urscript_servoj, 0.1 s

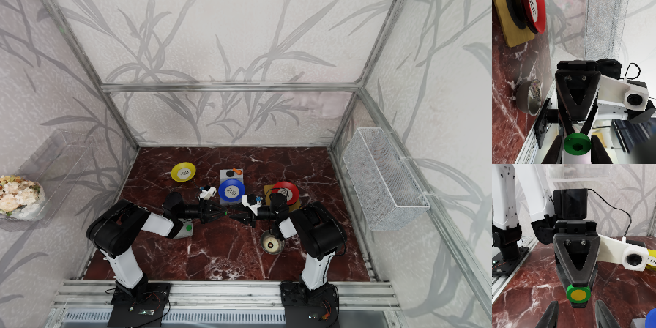R joints 25 104 28 74 -65 0, 255 -25 154, 2 100 -1, 100 -2 -3, 35. L joints -26 106 31 74 65 -91, 257 11 155, -1 -100 -1, 2 -1 100, 23. Camera -107 -85 905, 63 1 -78, 1 -100 -1
servoj([0.4322, 1.8113, 0.4899, 1.2894, -1.1404, 0.0039]) # right
rq_move(159) # right
servoj([-0.4555, 1.8415, 0.5394, 1.2961, 1.1258, -1.5867]) # left
rq_move(193) # left

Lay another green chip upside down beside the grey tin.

servoj([0.4473, 1.8222, 0.5022, 1.2991, -1.1268, 0.0082]) # right
rq_move(156) # right
rq_move(204) # left
